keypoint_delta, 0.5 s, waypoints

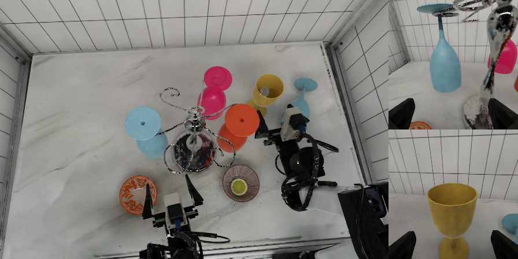R 248 663 282, -21 3 98, 98 0 21, 92. L -50 613 68, -25 2 97, 97 6 25, 91. Camera 802, 2 95 32, 100 -2 0

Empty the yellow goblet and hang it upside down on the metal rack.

R499500500501497501501499501 L333406576423540500444498442
